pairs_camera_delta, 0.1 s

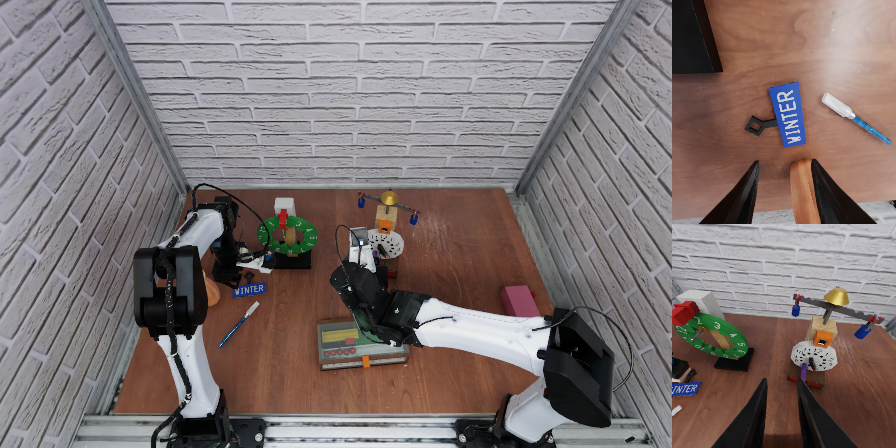R 48 70 790, -8 -52 85, 99 -12 2, 30. L -269 142 953, 0 65 76, -1 76 -65, 52. Camera 896, 0 -62 -79

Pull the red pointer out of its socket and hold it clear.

R: position x=-34 y=-11 z=-1 rotation rx=+4.1 ry=+0.5 rz=+3.3 grip=+1 | L: position x=-1 y=+3 z=+1 rotation rx=-0.5 ry=-0.1 rz=+0.1 grip=+1
